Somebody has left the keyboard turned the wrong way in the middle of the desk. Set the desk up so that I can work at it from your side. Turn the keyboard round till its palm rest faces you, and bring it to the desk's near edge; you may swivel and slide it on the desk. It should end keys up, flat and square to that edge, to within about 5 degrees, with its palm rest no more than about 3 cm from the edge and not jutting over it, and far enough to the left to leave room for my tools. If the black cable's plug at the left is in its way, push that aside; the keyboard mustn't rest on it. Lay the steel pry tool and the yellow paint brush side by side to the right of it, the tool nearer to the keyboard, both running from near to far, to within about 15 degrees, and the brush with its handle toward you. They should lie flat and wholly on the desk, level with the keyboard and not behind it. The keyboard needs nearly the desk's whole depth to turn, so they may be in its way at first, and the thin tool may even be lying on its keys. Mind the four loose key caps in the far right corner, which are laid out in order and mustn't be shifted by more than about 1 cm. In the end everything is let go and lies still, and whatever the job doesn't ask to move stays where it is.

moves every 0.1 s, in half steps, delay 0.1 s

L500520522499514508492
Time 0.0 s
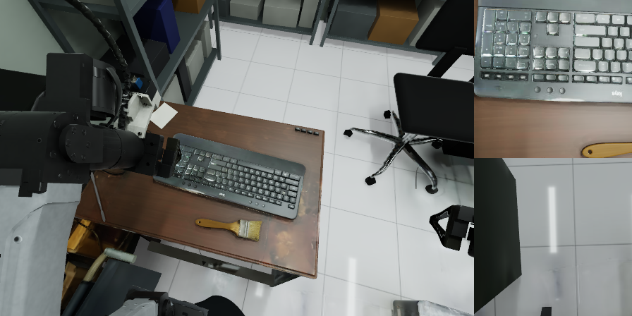C560 R599605279513588546597500474093 L464602312512586549597499477093

L499540544500526516492
L499540544498526516495
L500546554500532520491
L500542560504536523491
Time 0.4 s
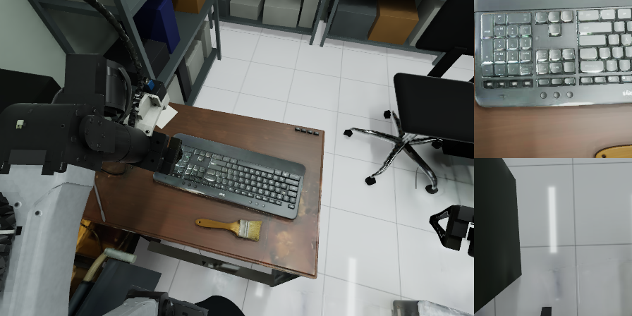C560 R599605279513588546597500474093 L464608317512588546594504467082

L499532546504530519495
L498540552502534520491
L498544558504538523491
L499536548502532520495
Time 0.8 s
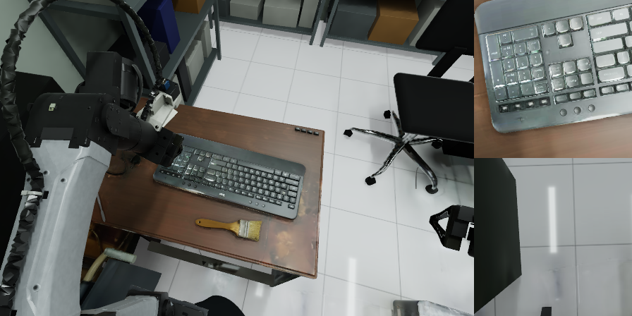C560 R599605279513588546597500474093 L463614326511589545587513453070

L498546552500536520491
L500546556502540522491
L501536546502534518495
L501542550502536520490
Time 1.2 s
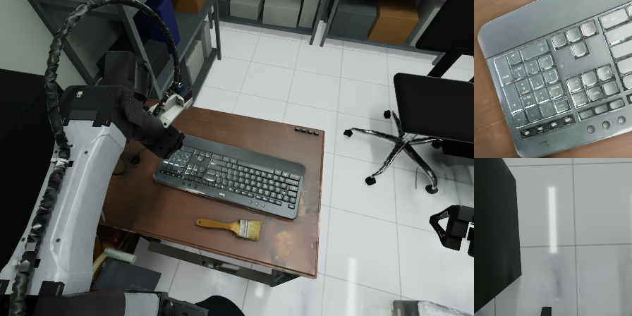C560 R599605279513588546597500474093 L463622334510590542577520439062

L502544557502540522491
L503534547502534518495
L502538555500538518491
L502534561504542519491
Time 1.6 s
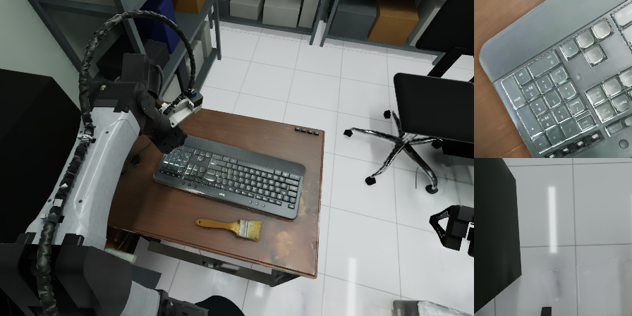C560 R599605279513588546597500474093 L463630340508592538564524428049

L503522551504534515495
L502532555502536516491
L502536559502540518491
L501524550502534516495
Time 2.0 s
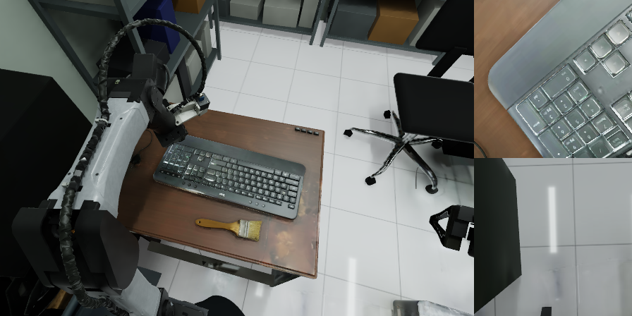C560 R599605279513588546597500474093 L462636349508592537549529418036

L502536553500538518491
L502540555500542518491
L503528547501536514495
L503538549498538516491
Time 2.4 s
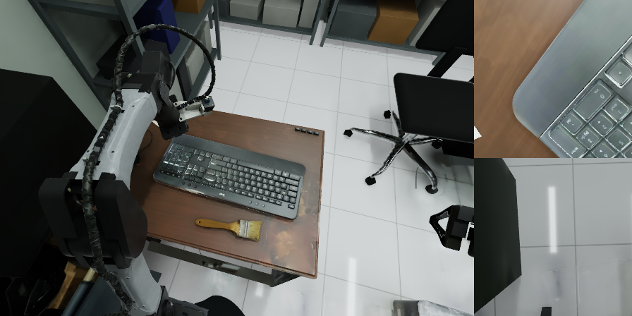C560 R599605279513588546597500474093 L462642357507593536534532411028

L502542553498542518491
L503532545499534514495
L503544545494538515490
L505548547494542517491
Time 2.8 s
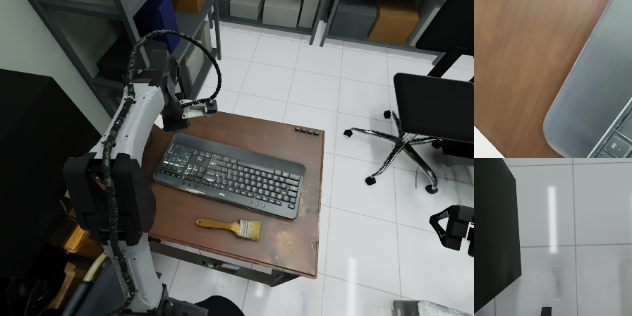C560 R599605279513588546597500474093 L462649366506594534514533407015

L506536539495536513495
L505550533491536513500
L505560531486538515500
L505554529489534513500
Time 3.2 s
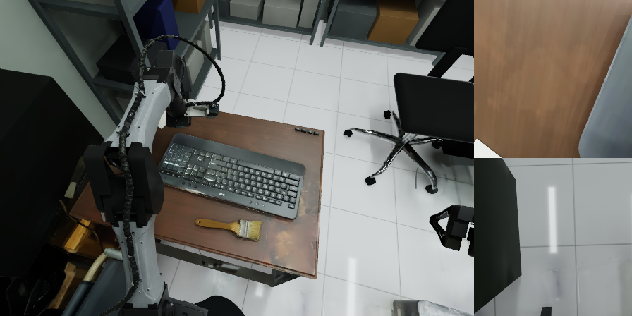C560 R599605279513588546597500474093 L462655375505594534496534406010

L505572513483528510490
L505576494479522508490
L505560492481516504500
L503558488482510502500
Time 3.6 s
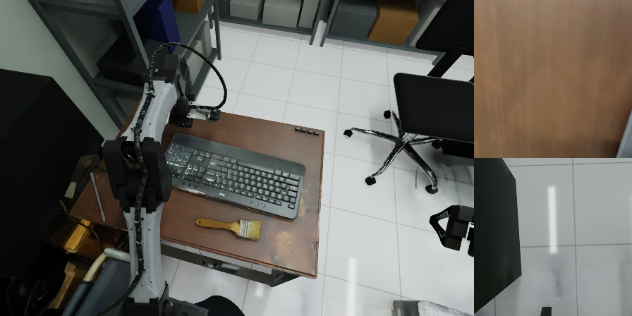C560 R599605279513588546597500474093 L462665380504596529484529406000

L504550484484506500500
L504546482484504500500
L504536482486504501500
L504536482486502501500
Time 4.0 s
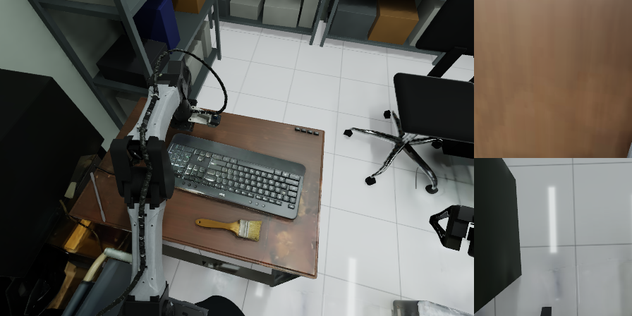C560 R599605279513588546597500474093 L461670380504597525483526405000

L504532484488502501500
L504530484488502499500
L504530484488502499500
L503532486488502499500
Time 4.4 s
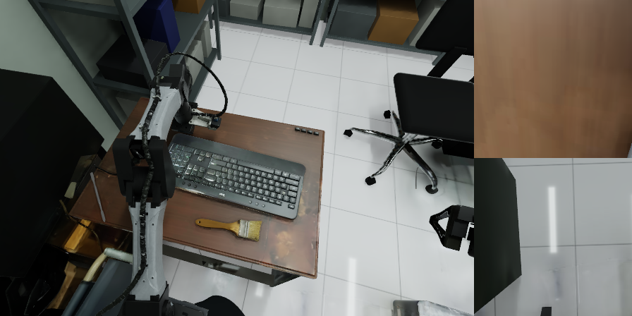C560 R599605279513588546597500474093 L461673379504597523482524404000

L505532487490502499500
L505532487490502499500
L505526487490502499500
L504526484490502499500
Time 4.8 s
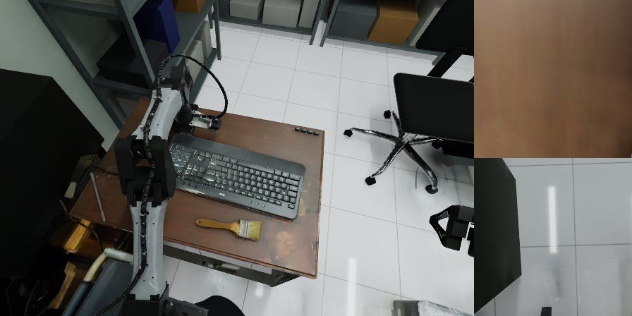C560 R599605279513588546597500474093 L461675379504597522482523404000

L504526484490502499500
L504522484490502499500
L504524482490502499500
L504522482490502499500
L504520484490502499500
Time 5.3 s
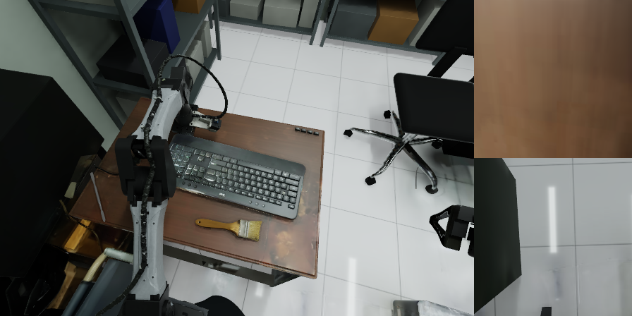C560 R599605279513588546597500474093 L461676379504598522482522404000

L503516486492502499500
L505510488494502499500
L505510488494502499500
L503510490494500499500
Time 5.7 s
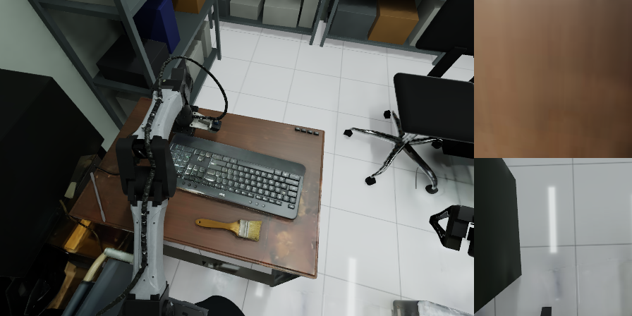C560 R599605279513588546597500474093 L461676379504598521482522404000

L503510490494500499500
L503510490
L503510490
L503510490
L503510490
L503508490
L503508490
L503508492
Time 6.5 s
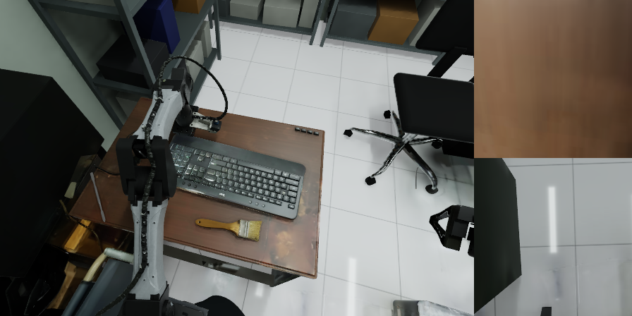C560 R599605279513588546597500474093 L461676379504598521481521404000

L503508492
L503508492
L503508492
L503508492
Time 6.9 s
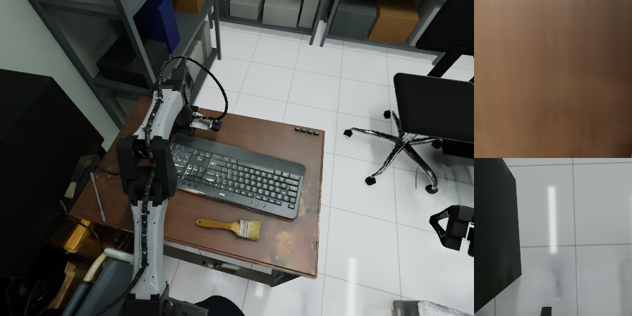C560 R599605279513588546597500474093 L461676379504598521481521404000

L501508492
L503508492
L503508492
L503508492
L503508492
R479518510499512506500 L499508486492500499500
R458536520501522512500 L498510478488500501500
R449542523500526516500 L499510476486500501500
R449536525504536517500 L495512471486500502500
R451530527508544515500 L491514467484500502500
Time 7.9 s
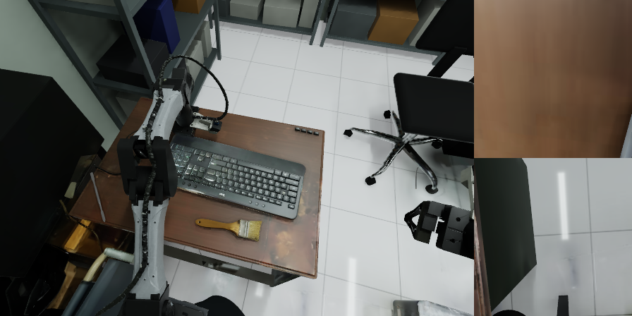C560 R590613282509591541594506468093 L462676377504598518481518404000

R455526525509542513500 L491514467484500502500
R455530525508544515500 L488516459479498504500
R457532530508548515500 L487518454479498504500
R459530528508544515500 L486520458479498504500
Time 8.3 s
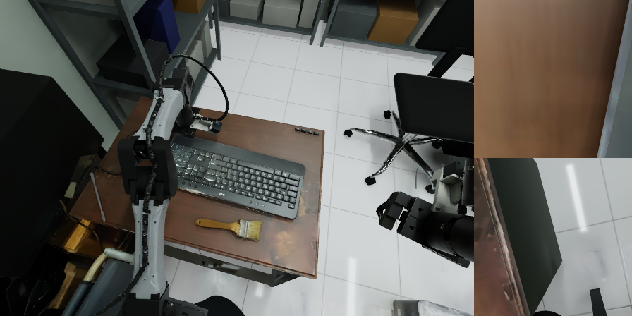C560 R581620285509592539587512453093 L462676375504599515481515403000

R455534529506544515500 L483522452477498506500
R454540533506548517500 L480524442473496505500
R456542532504542515500 L478524439471496505500
R454546533502544514500 L475524431467494507500
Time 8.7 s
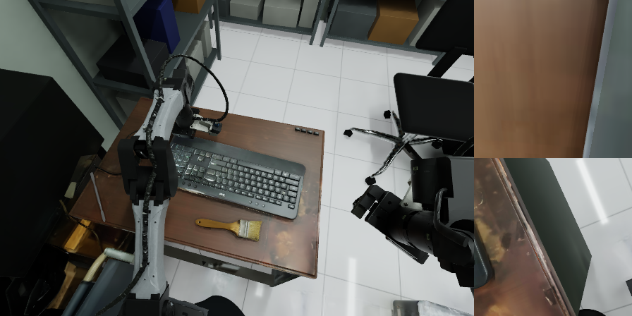C560 R572626289508592539577519439093 L462676374504599513481514403000

R454544535504546515500 L470524424465492508500
R456540534505544513500 L468522420463490508500
R454544531502544514500 L466522408457488509500
R452546533502546514500 L463520397453484511500
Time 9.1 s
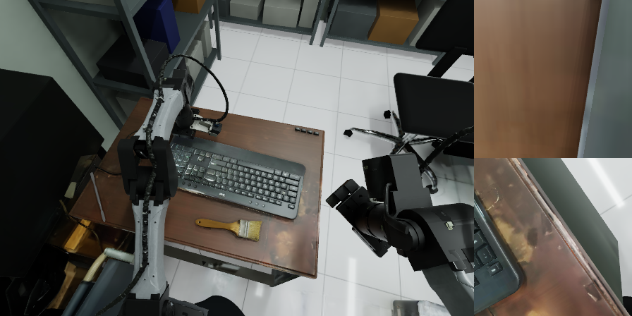C560 R563633293508593537563524426093 L462676374504599513481514403000

R457542530503542512500 L461520391451484511500
R453548529503544512500 L458518381444482512500
R452548531502546514500 L455518371440482512500
R457544530501542512500 L454516366438482512500
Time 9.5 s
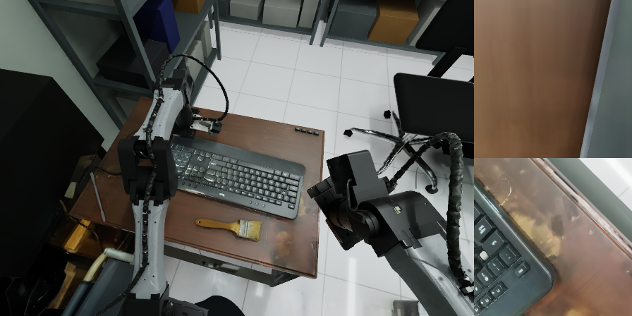C560 R555640297507593535550527418093 L462676373503599512484512402000

R455548529501544512500 L452516366439480510500
R450548531501546512500 L449514356434480511500
R465530524503534508500 L451514360435482509500
R471520523503530506500 L452514364437484509500
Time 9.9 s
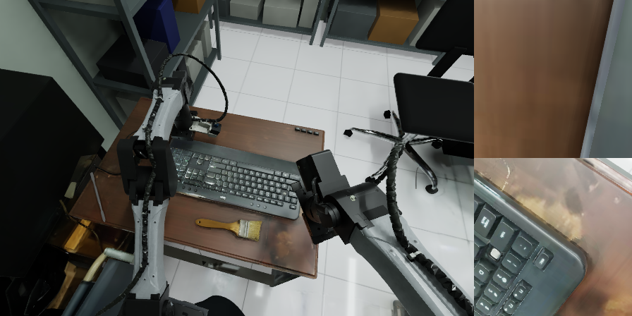C560 R546651300507595531530527409093 L460677370502600506489506401000

R500500500500500500500 L500500500500500500500
R500500500500500500500 L500500500500500500500
hold
L494502497
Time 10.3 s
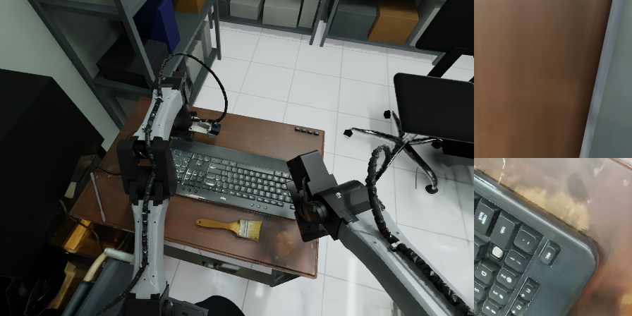C560 R545651301506595531526529408093 L460677370502600506489506401000

R502500496 L494500497
R503500494 L494500497
R503500494 L494500497
R482522500500512502500 L491506487494504501500
R463544506499526506500 L491510475490510503500
R463546508499528506500 L491510473489510505500
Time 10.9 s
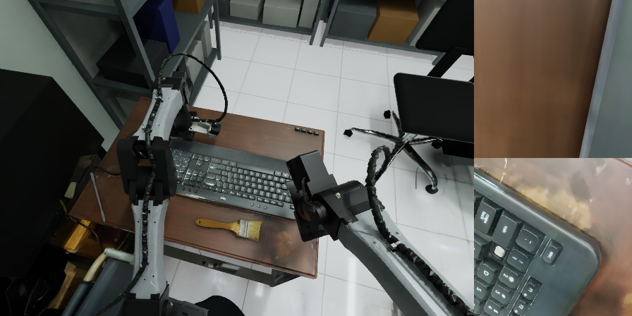C560 R543653301506595532523529407093 L460677370502600506488506401000

R466564513500530504500 L486514458481508504500
R476572516504532504500 L484516444475504505500
R486572519504526502500 L477516429467498507500
R491568523504518500500 L473514415461492508500
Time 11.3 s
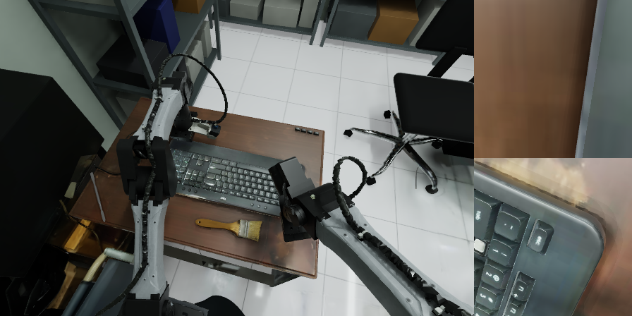C560 R537663302506596529511528405093 L460677369502600506485506401000

R499554528506512499500 L468512402455488509500
R501544530506508499500 L463512390449486511500
R504530523504506496500 L461510379445482510500
R506520515502504496500 L460508367439482510500
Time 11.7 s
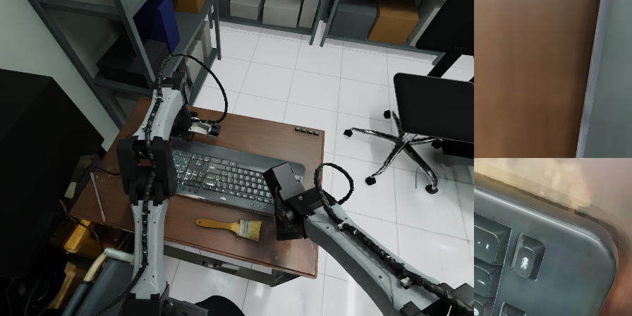C560 R536670304506595530509529405093 L460677369501600505486505401000

R505510509 L458506365441480510500
R508508505 L455506358441478508500
R500500500500500500500 L500500500500500500500
L500500500500500500500
